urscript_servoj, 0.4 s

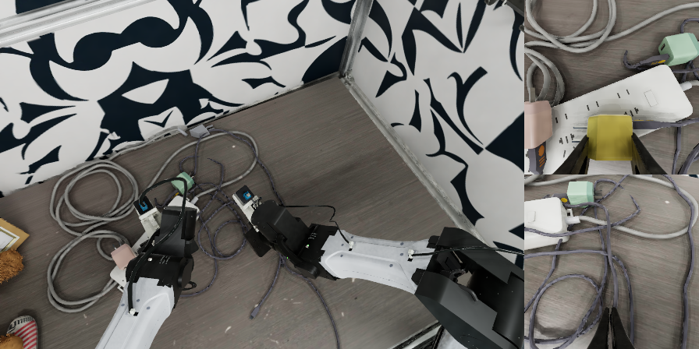R joints 29 107 56 6 10 9, 424 -103 41, 69 20 -70, 28 -96 1, 4. L joints -34 121 89 -29 -25 -35, 465 91 58, 60 12 -79, 15 -99 -4, 42. Camera 164 -9 776, 43 -20 -88, -45 -89 -1
servoj([0.5083, 1.8600, 0.9694, 0.1075, 0.1668, 0.1602]) # right
rq_move(245) # right
servoj([-0.5866, 2.1183, 1.5564, -0.5041, -0.4433, -0.6147]) # left
rq_move(143) # left

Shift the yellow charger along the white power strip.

servoj([0.5155, 1.8275, 0.9373, 0.0722, 0.1569, 0.1668]) # right
rq_move(255) # right
servoj([-0.5847, 2.1166, 1.5543, -0.4909, -0.4415, -0.6166]) # left
rq_move(255) # left
